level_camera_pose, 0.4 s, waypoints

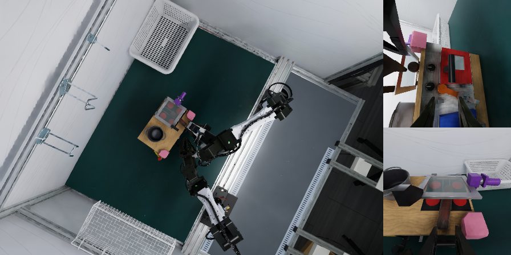R -11 1154 60, -75 41 52, 57 0 82, 25. L -27 1222 -11, -19 29 94, 29 93 -22, 33. Camera 1378, 0 100 4, 100 0 0
R497788265425541552557500582025 L493806247481529594529593478033

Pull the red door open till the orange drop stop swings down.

R497788265425541552557500582024 L494808248483529594532592477034
